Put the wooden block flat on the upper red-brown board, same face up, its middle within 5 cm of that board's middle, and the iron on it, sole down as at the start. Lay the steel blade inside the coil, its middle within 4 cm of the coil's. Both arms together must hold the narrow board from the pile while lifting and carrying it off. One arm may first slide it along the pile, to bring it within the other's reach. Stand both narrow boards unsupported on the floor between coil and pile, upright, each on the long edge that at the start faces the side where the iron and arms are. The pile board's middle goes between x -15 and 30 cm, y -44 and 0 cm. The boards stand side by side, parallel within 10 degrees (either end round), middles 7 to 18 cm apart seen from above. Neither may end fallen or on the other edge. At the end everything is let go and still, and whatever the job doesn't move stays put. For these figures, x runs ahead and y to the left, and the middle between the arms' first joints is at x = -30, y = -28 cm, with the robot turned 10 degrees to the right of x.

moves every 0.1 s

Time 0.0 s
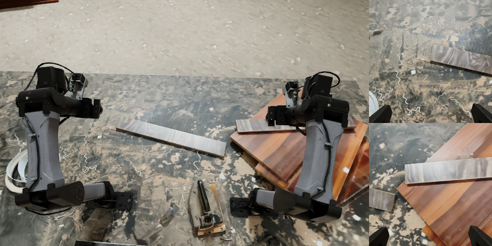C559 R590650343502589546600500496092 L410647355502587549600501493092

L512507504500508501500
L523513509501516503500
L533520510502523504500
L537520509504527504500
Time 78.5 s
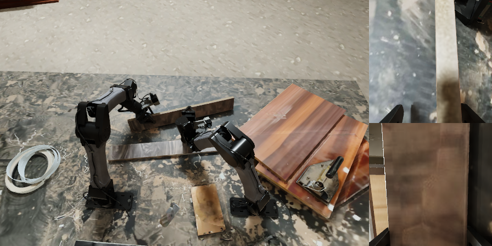C559 R508711393511530595508595469079 L460712384564577493523472407065

R497502504 L506491492496500495500
R497502503 L506491492496500495500
R497502504 L506491492496500495500
R497502504 L505491492496500496500
R497502504 L505491492496500496500
R497502504 L505491492496500496500
R497502504 L505491492496500496500
R497502504 L505491492496500496500
R497502504 L505491492496500496500
R497502504 L504492493496500496500
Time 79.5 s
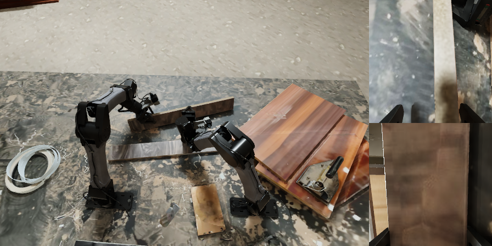C559 R508711393511530595508595469079 L461712384565575492522471407065

R497502504 L503493493496500497500
R497502504 L502494494497500498500
R497502504 L501495495
R497502504 L500495496
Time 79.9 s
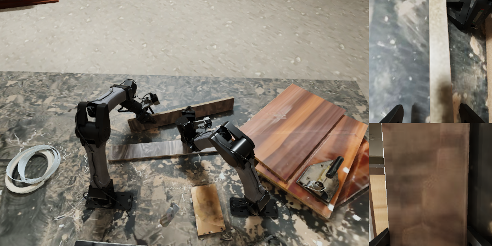C559 R508711393511530595508595469079 L462711383567574491522469407065

R497502504 L500496496
R497502504 L501496496
R497502503 L501496496
R497502504 L500496496
R497502504 L500496496
R497502504 L500496496
R497502504 L501496496
R497502504 L500496496
R497502504 L500496496
R499501502 L501495494498500500460
R501501500500500500490 L502494492498500500460
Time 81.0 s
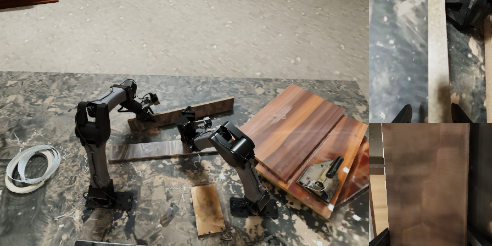C559 R508711393511530595508595469079 L462711383567574491522468408046

R500500500 L501495493499500500460
L499498497500501501475
L499500499501501501484
L499500499501501501484
R501504500 L499500499501501501484
R502508498 L499499498
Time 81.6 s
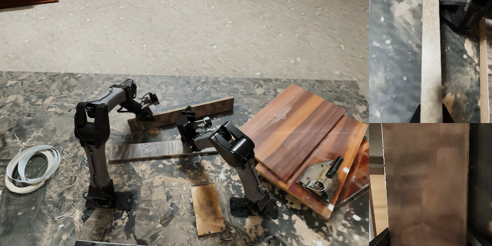C559 R508711393510530595508595469079 L462710382568573490522466409018

R502510498495500499514 L501493498502501500490
R503512498491500498500 L502486497
R503510498487500497513 L503480498502501498490
R502513498482499494500 L503473498503501497490
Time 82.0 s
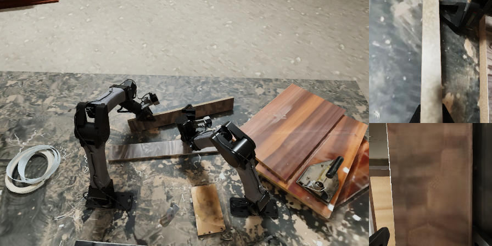C559 R508710393512532594507594467091 L462710382568573490523466409018

R502509499478498493500 L505467499503502496490
R502505500477498493500 L506461500504502495490
R504497491480497495500 L506461501504502495490
R506489481484498497500 L507462502504502494490
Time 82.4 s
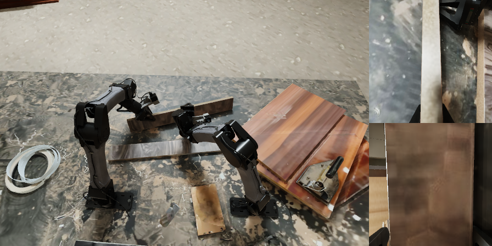C559 R507711395514544589511588454091 L462708381567574489524465409018

R509483469487497498500 L507463503505502494490
R511478463490497498500 L508465504506502493490
R516471462488495499500 L508467508507502493490
R518467461485493499500 L508468513509502493490
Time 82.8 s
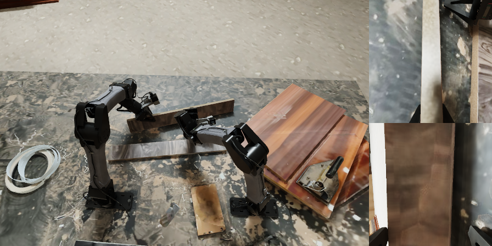C559 R512709384512558581517579441092 L462707380566574486523463410018

R521462463482490499500 L508470516514501494490
R522457467481489500500 L509473517518501495490
R516461478487491502500 L509474515517501495490
R520462480486490501500 L509474513520501496490
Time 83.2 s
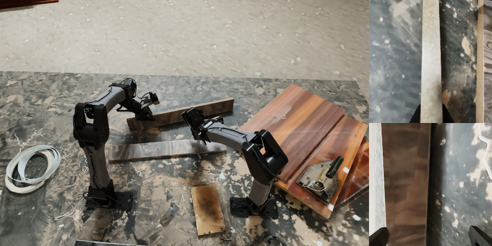C559 R518704373507574567524564427092 L461707381565575491523469408018

R520460481484488500500 L509474512524501497490
R525455479482486501500 L510477508526502498490
R528449480483485502500 L511476509528502498490
R530452481483485502500 L511478511527502498490
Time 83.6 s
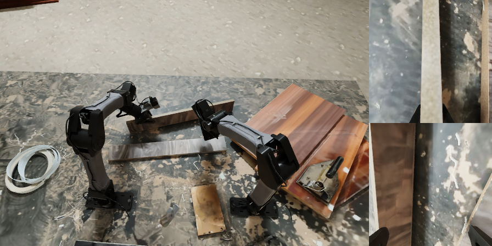C559 R528699367503587549532546417092 L461708378563577501524482405018

R529458483483484501500 L511480512525502498490
R520464488488486502500 L511479515522502498490
R510468495494489502500 L510481514520502498490
R501471502499492502500 L510483513518502498490
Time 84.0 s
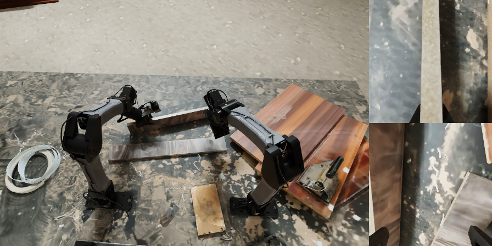C559 R535694363499594533540531414092 L462709376562578509523493403018

R497472507503495503500 L509484511516501498490
R497475509505497503500 L508486511514501498490
R499481508505498502500 L507489511511501497490
R499481508505499502500 L507492511509501497490
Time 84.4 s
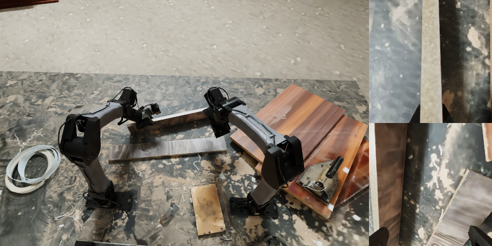C559 R534692363497595532542531414092 L462710376561578513523498403018

R499481509506499502500 L505495510508501498490
R499481509506499502500 L505497509507501499490
R499481510506499502500 L504499508506501499490
R499481509506499502500 L503501507505501500490
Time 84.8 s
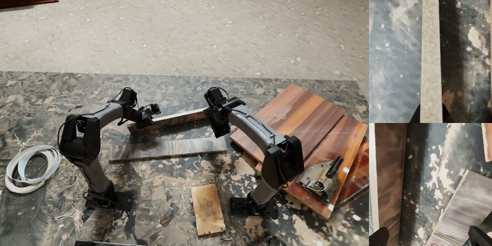C559 R534692363497595532542530415092 L462710376561578513523499403018

R499481510506499502500 L502504506504500501490
R499481510506499502500 L501506505503500501490
R499481509506499502500 L501506505503500501490
R499481509506499502500 L501505505503500501490
R499481510506499502500 L501505505503500501490
R499481510506500502500 L501505506503500501490
R499481509506500502500 L501506505503500501490
R499481509506500502500 L501505506503500501490
R499481509506500502500 L501505505503500501490
R499481510506500502500 L501505506503500501490
R499481510506500502500 L501505506503500501490
R499482509506500502500 L501505505503500501490
R500484508505500502500 L501505506503500501490
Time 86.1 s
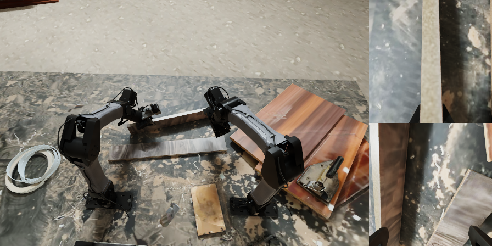C559 R534692363497594533542531415092 L462710376561578514523499403018

R500484508505500502500 L501505506503500501490
R500484508505500502500 L501505506503500501490
R499484507505499502500 L501505506503500501490
R499484507505499502500 L501505506503500501490
R499485506505499502500 L501505506503500501490
R499486505504500502500 L501505505503500501490
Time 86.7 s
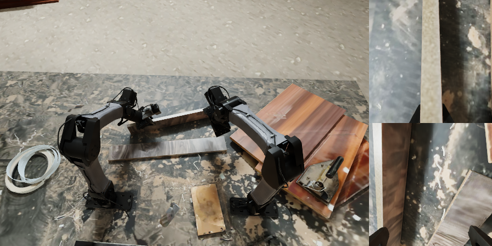C559 R534691364497594533543532415092 L462710376561578514523499403018

R499486505504500502500 L501505505
R499486506504500502500 L501505505503500501490
R499487505504500502500 L501505506
R499488505504500502500 L501505506
R499488504504500501500 L501505506
R499488504504500501500 L501505506
R499488504504500502500 L501505506
R499488504504500502500 L501505506
R499488504504500502500 L501505505
R499488504504500501500 L501505505
R499488504504500501500 L501505505
R499488504504500501500 L501505506
R499488504504500502500 L501505505
R499489504504500502500 L501505505
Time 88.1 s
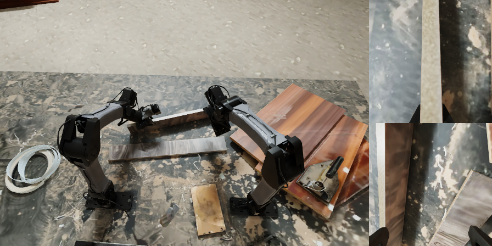C559 R534690364496594534542532415092 L462710376561578514523499403018

R500490504503500501500 L501505505
R500490503503500501500 L501505505
R500490503503500501500 L501505505
R500491502503500501500 L501505505
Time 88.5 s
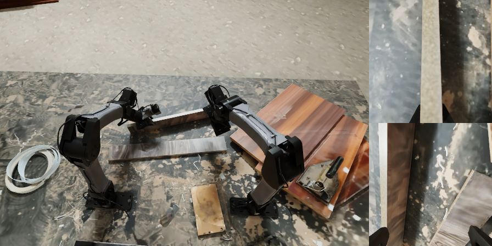C559 R534690364496594535542533416092 L462710376561578514523499403018

R500491502 L501505505
R500492502 L501505505
R500492502 L501505505
R500492502 L501505505
R500492502 L501505505
R500492502 L500505501501500500490
R501492502 L500505497499500500490
R501492502 L500505498499500500508
R501492501 L500505499
R501492501 L500505498499500500514
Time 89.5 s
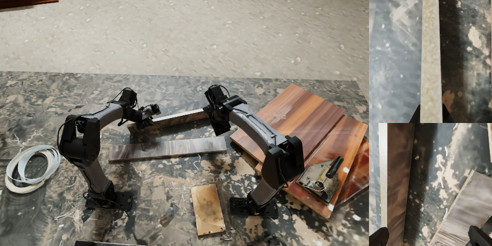C559 R534690364496594535542533416092 L462710376561578514523500403020

R501492501 L500505498
R501492501 L499504498
R501492501 L500502500499500500492
R501493502
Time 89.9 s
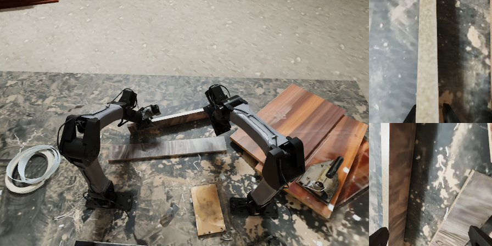C559 R534689365496593536542534416092 L462710375562577514523499403026

R500496502 L499502500
L499503500499500501522
L499503499499500501523
L498502498500500501531
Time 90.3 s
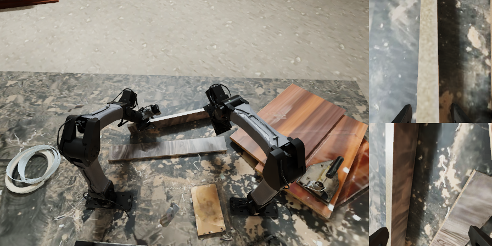C559 R534688365495593536542535416092 L462711375562577514524499403050

L498501497500500501519
L498491495500500501518
L497484491499500501509
L496473489499500501511
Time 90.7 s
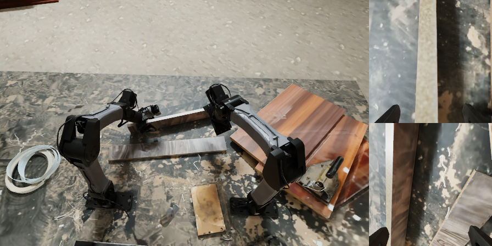C559 R534688365495593536542535416092 L462710375562577514524499403074

L495463489500500501507
L495455492
L495449496
L504452489503502505500
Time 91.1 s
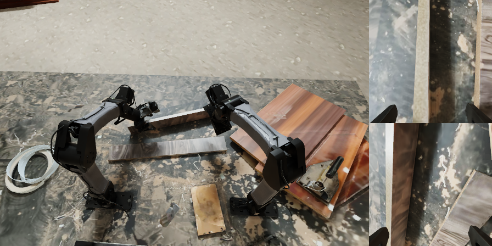C559 R534688365495593536542535416092 L462702373562577514524499403079

L511457478504504509500
L517472466505505512500
L520482462505504514500
L518492462505502515500
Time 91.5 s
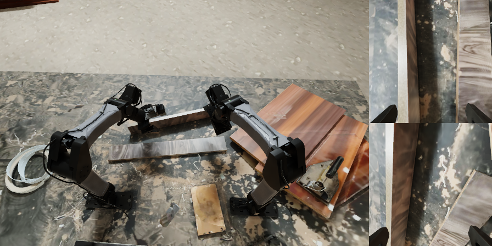C559 R534688365495593536542535416092 L469692365558580515516507401079

L508500470503499513500
L506508474504498514509
L506513476506498516509
L509513478508499516505
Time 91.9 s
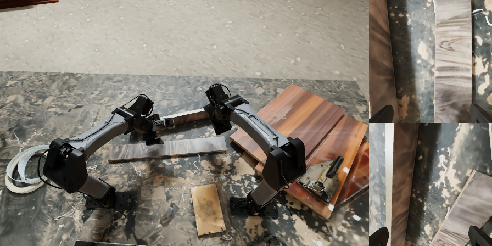C559 R534688365495593536542535416092 L476697351545588512508509401088

L511510483510500513500
L507507491510497509500
L505505495510496507500
L505502498509497505500
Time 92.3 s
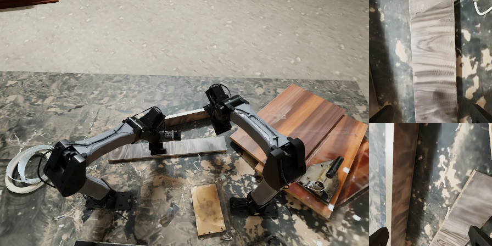C559 R534688365495593536542535416092 L479703343536592513503513401088

L504497503509497503500
L501497506508496501500
L499498508507496501500
L499499507507497500500
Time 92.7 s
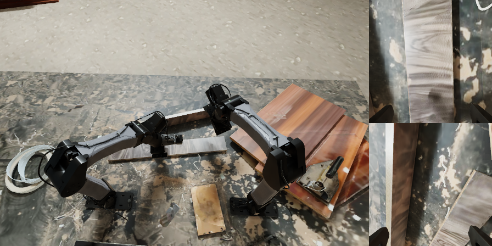C559 R534688365495593537542535416092 L480706342534593516504515401088

L500498508507498500500
L501499507506498500500
L501498508506498499500
L501498508506498499500
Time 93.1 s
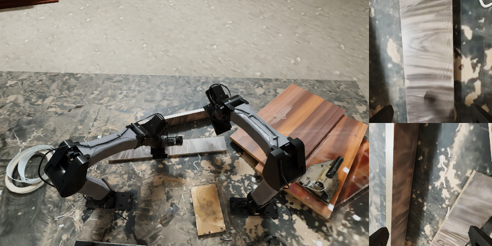C559 R534688365495593537542535416092 L480708341534593517504517401088

L501497507505498500500
L501494508505498500500
L501492508505498500500
L501493508505498500500
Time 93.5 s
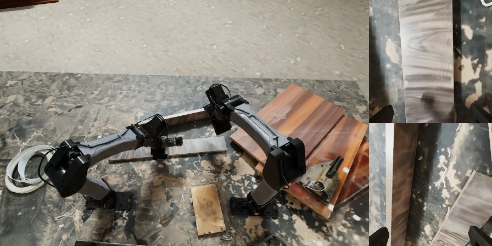C559 R534688365495593537542535416092 L480709341534592517504517402088

L500493508505498500500
L500493507505498500500
L500493507504499501500
L500493507504499501500
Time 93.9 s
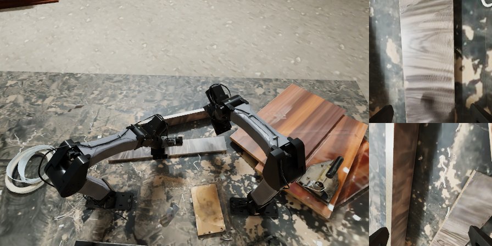C559 R534688365495593537542535416092 L480709341534592518505517402088

L500493507504499501500
L500493507504499501500
L500493507504499501500
L500493507504499501500
L500493506504499500500
L501493505503499500500
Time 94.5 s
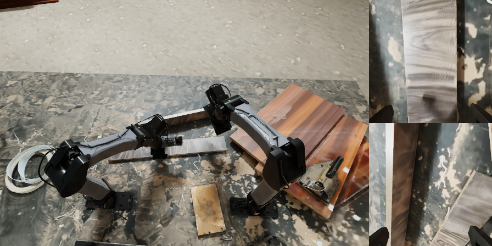C559 R534688365495593537542535416092 L479709342533592519505519402088

L502493505
L502492504
L503492504
L505500505
L507507507502498499500
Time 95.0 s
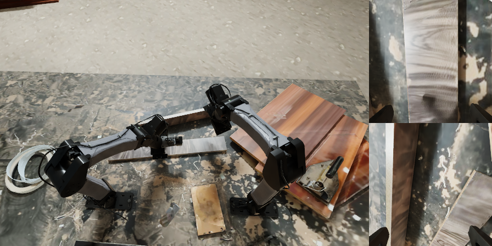C559 R534688365495593537542535416092 L479709342533592520505520402088

L506514506502498499500
L504522503
L500521501
L498520502
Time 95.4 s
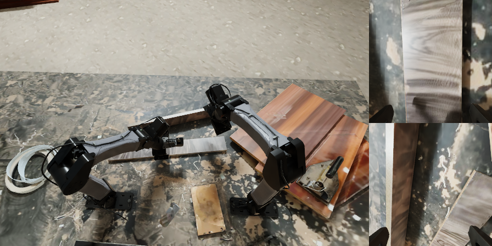C559 R534688365495593537542535416092 L480713343533592522506521402088

L499516505
L499514504
L496515504497499500500
L496515504495499500500
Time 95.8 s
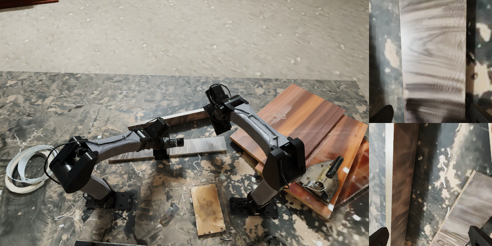C559 R534688365496593537542535416092 L481715344534592522507521402088

L496514503495499500500
L497512502490500499500
L500510501486501498500
L501509502483501497500
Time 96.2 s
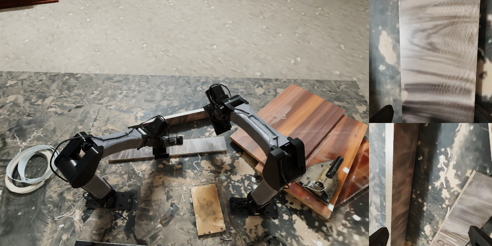C559 R534688365496593537542535416092 L480718345533593516509514401088

L501508500480501497500
L500506498485502498500
L500504498490502498500
L500502497494502499500
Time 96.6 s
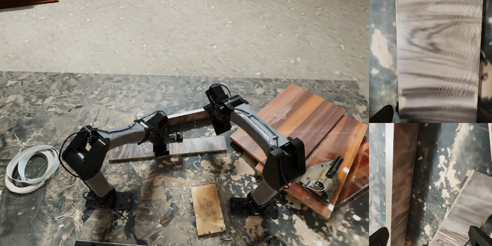C559 R534688365496593536542535416092 L480720346534594506509503400088

L500502497495501499500
L500502498496501499500
L499502498496501499500
L499502498496501499500
L499502497495501499500
L499502497495501499500
L499502497496501499500
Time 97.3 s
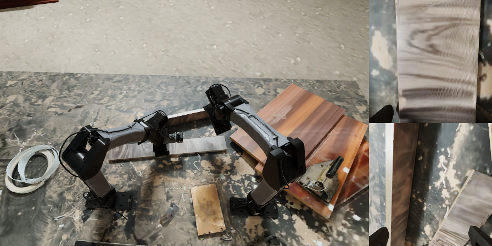C559 R534688365496593537542535416092 L480719346535593505508502400088

L499502498496501500500
L499502498496501500500
L499502498496501500500
L499502498496501499464
L499503498496501500464
L498503500497500500478
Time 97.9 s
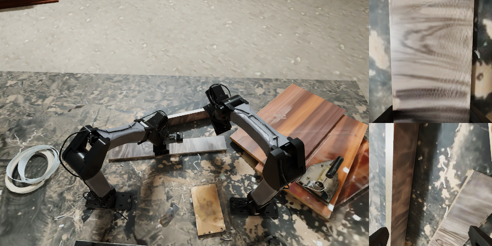C559 R534688365496593537542535416092 L480719345535594503508501400076

L499502500498500500478
L499502501498500500477
L499502501
L498502500
L498502500
L499502500
L498502500
L498502500
L498502500
L498502500
L498502500
L499502501
L499502501
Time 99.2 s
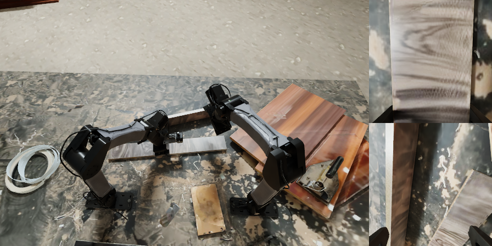C559 R534688365496593537542535416092 L480719345535594502508499400076

L499502500
L499502500
L499502500
R498501494496501500500 L500489503501500498490
R496503489491502500500 L500476506503500496490
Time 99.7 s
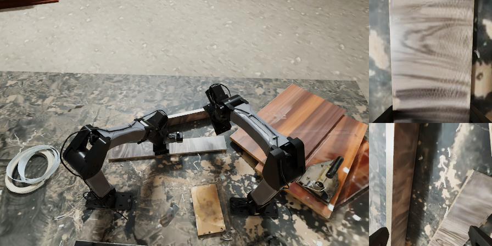C559 R534688365496593536542535416092 L480719345535594502508499400076

R493503489487503500500 L501463512510499496490
R492503487484505501500 L503451516516498496490
R489504484482505501500 L508445521524496496490
R488504481480505502500 L512443527530495496490
